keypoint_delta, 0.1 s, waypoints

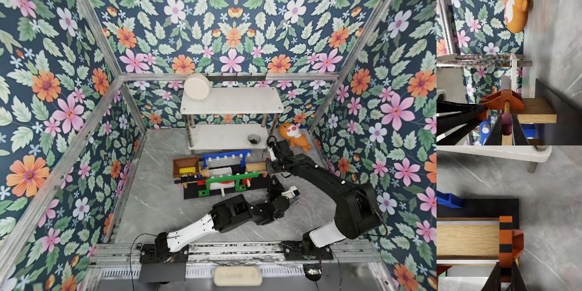R 273 781 494, -8 87 49, 99 0 15, 12. L 294 829 451, 12 0 99, -1 100 0, 12. Camera 908, 0 78 63, 100 0 0

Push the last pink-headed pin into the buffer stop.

R500500500511500501488500498 L502500502497488501496512501
